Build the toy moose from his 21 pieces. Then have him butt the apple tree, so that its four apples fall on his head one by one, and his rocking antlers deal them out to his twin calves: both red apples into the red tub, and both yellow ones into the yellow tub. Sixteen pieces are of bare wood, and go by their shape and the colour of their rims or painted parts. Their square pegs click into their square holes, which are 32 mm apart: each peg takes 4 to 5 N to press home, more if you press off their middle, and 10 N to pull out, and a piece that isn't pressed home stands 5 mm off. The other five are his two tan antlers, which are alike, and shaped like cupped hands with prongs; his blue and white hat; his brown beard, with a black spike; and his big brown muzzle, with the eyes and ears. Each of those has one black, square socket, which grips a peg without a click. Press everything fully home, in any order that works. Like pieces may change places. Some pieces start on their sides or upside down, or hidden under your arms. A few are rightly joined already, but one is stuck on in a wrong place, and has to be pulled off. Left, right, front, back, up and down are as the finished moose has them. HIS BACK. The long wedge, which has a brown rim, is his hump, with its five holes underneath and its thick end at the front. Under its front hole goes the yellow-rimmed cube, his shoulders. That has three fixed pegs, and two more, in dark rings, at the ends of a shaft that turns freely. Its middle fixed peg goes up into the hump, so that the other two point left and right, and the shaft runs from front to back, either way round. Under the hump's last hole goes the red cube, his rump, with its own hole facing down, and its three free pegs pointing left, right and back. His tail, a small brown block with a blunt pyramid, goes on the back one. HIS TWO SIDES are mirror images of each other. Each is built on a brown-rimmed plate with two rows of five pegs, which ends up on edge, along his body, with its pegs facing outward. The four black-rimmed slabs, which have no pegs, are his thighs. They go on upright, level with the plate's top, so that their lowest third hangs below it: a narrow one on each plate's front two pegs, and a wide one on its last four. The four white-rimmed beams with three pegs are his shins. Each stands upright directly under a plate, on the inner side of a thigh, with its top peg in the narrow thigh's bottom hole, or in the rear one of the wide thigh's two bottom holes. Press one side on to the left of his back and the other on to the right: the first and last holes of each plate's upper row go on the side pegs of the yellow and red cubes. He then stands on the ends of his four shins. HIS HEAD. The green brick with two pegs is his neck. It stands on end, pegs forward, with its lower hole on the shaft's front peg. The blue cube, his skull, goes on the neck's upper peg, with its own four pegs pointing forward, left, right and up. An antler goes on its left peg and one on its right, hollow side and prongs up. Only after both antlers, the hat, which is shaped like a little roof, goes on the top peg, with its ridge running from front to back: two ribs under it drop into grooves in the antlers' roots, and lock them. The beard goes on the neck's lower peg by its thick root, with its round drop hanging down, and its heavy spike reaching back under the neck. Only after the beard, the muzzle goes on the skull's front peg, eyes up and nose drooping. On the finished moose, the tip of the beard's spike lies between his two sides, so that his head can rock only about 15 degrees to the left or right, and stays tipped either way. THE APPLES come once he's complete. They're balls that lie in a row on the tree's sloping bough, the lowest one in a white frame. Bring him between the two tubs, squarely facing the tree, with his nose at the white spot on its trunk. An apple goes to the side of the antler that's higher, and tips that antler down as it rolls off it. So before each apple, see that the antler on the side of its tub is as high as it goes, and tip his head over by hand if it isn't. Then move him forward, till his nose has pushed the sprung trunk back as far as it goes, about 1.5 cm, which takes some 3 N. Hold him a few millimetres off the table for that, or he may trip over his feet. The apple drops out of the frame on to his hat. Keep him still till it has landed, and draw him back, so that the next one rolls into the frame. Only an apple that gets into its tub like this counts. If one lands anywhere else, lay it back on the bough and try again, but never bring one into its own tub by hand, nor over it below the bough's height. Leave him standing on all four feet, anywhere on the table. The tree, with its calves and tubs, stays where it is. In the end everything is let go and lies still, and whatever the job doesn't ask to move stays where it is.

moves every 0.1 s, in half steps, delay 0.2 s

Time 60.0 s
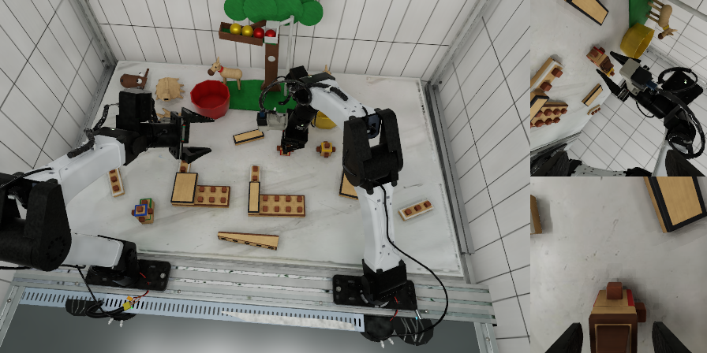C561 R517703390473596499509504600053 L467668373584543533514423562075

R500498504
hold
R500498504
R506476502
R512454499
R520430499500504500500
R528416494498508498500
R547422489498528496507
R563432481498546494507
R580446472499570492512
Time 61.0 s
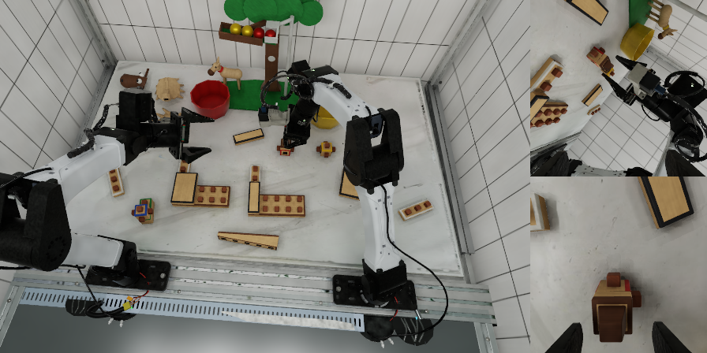C561 R520696390474597498514506599058 L467668373584543533515423562075

R590460469499586490509
R592470471501596490513
R589476479507602489508
R588480475511604491512
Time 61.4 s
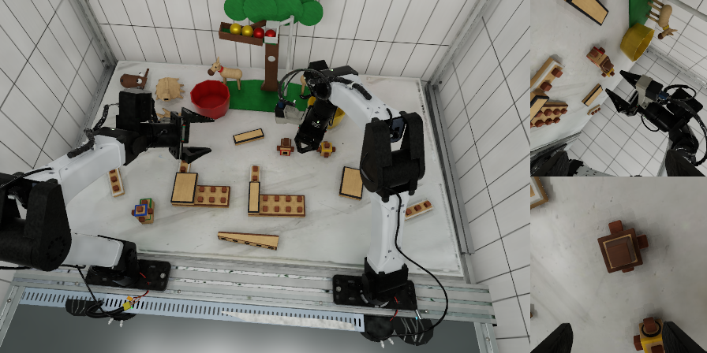C561 R534694382480598501551509586073 L467668373584543533515423562075

R588482473514606493509
R586484472516606495508
R586488472520606495500
R582494466520606497500
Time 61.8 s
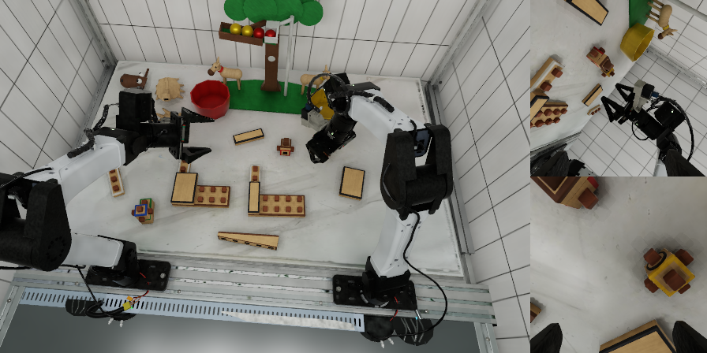C561 R548695373489599509586505551086 L467668373584543533515423562075

R581498462522606496500
R574498467524600496500
R568498471526592496500
R553494484524574498500
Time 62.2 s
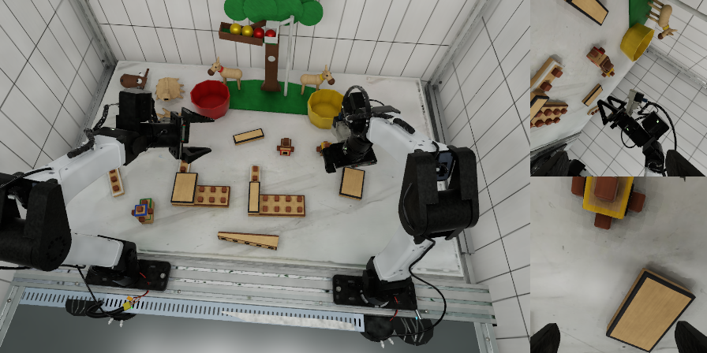C561 R558698363496599514599502511086 L467668373584543533515423562075

R542492493522560498500
R527486508520540497500
R517484513518524497500
R513482515516514497500
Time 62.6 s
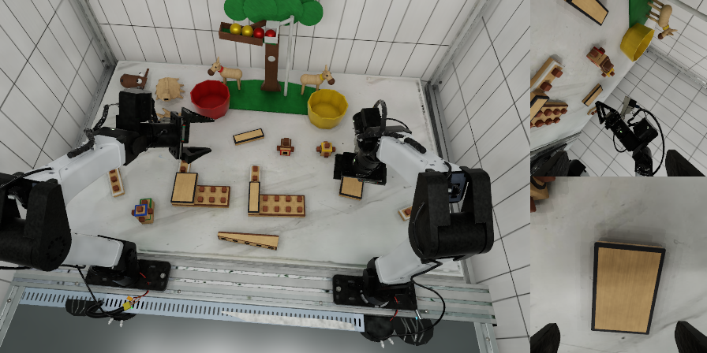C561 R564700358502598519598502481086 L467668373584543533515423562075

R511482515514510497500
R511482513512508495500
R511482511512506495500
R511482511510506495500
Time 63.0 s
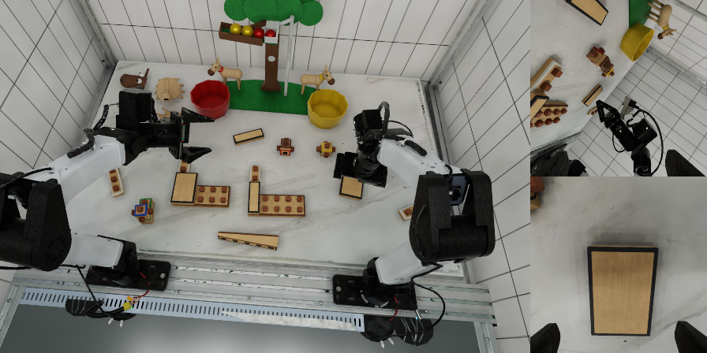C561 R564700358502598521597502477086 L467668373584543533515423562075

R511482511510506495500
R511482511510506495500
R511482511510506495500
R511482511510506495500
R511482511510506495500
R509484511510504495500
R507486510508502497500
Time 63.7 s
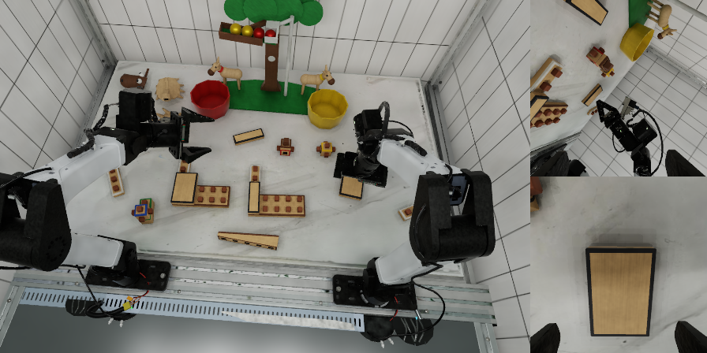C561 R565699359504597522597502476086 L467668373584543533515423562075

R504492506
R502496504
R502496504
R500498504
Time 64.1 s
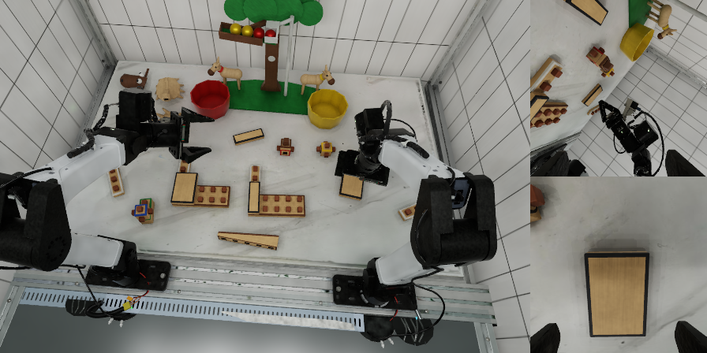C561 R565698359505597524597501475086 L467668373584543533515423562075

R500498504
R500496504
R500496504
R500498504
R500496504
R500496504
R500496504
R502520506
R503542510
R505558508498498498500
R504566506494498498500
R504550506
R503540508
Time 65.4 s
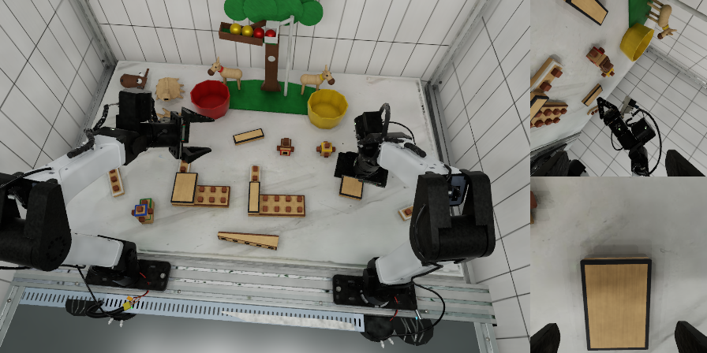C561 R566704360505597524597501474086 L467668373584543533515423562075

R503536508
R502534504
R502536500
R502534500
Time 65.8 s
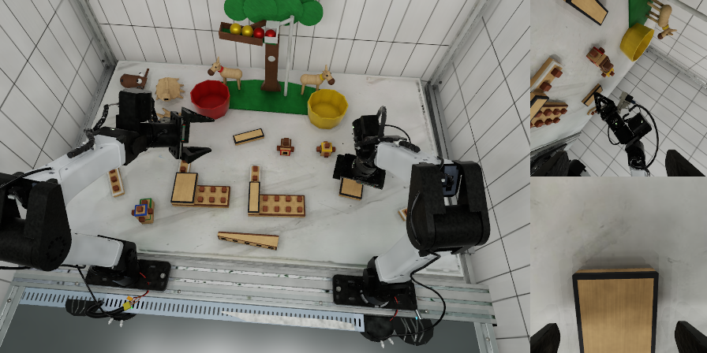C561 R566708362505597525597502474086 L467668373584543533515423562075

R502534500
R502530496496496498500
R502522494496496498500
R502518494496496498500
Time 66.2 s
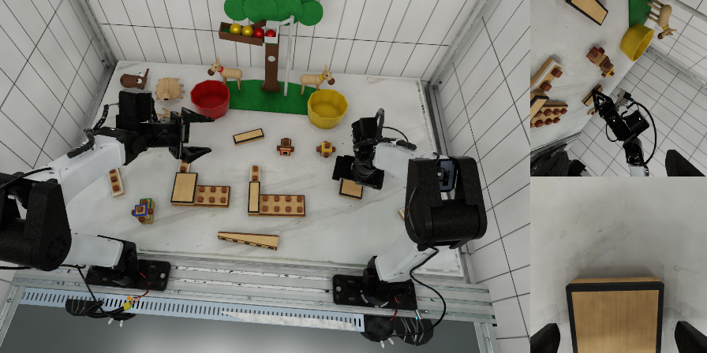C561 R566710362505597525597502474086 L467668373584543533515423562075

R502518494494496498500
R500510498498498500500
R500502504500498500500
R500502504
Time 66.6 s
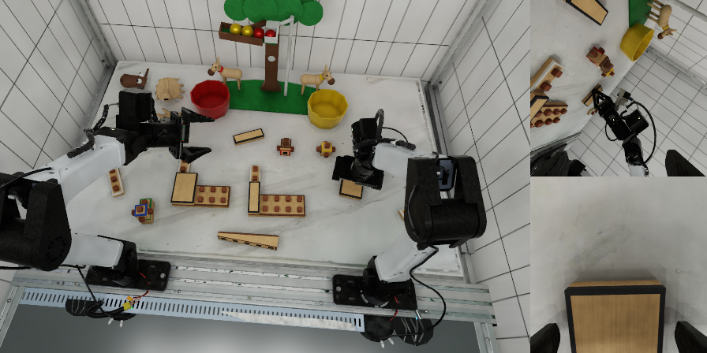C561 R566710363505596526597502474086 L467668373584543533515423562075

hold
hold
hold
hold
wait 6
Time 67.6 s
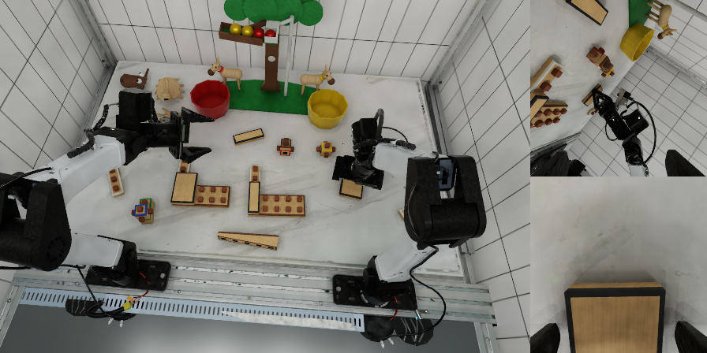C561 R566710363505597526597501475086 L467668373584543533515423562075

R498498502500500500460
R498498502500500500460
R498498502500500500460
R500500500500502500460
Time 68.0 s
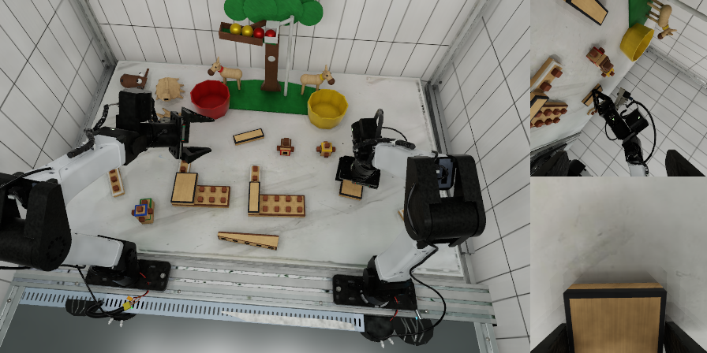C561 R566711363505597526597501475063 L467668373584543533515423562075

R498500500500502500460
R498498500500500500460
hold
hold
